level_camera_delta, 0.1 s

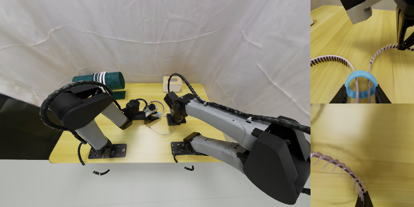R 120 532 200, -1 100 1, 100 1 10, 3. L 17 540 261, 90 38 20, 23 -1 -97, 40. Camera 569, 1 83 55, 100 -1 0

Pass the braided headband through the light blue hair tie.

R492506504503503502497 L500500500500500500460
